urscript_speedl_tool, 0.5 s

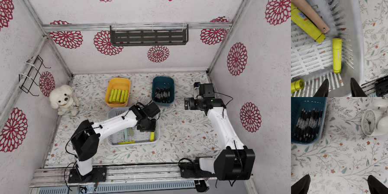R 289 756 464, -2 83 56, 100 -1 5, 91. L 33 841 336, 26 96 9, 96 -25 -15, 35. Camera 951, 1 83 55, 100 -1 0

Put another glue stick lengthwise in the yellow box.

speedl(in_tool([0.000, 0.000, 0.000, 0.00, 0.00, 0.00]), a=5) # right
rq_move(0) # right
speedl(in_tool([-0.016, -0.020, 0.090, 0.02, -0.03, 0.01]), a=5) # left
rq_move(156) # left
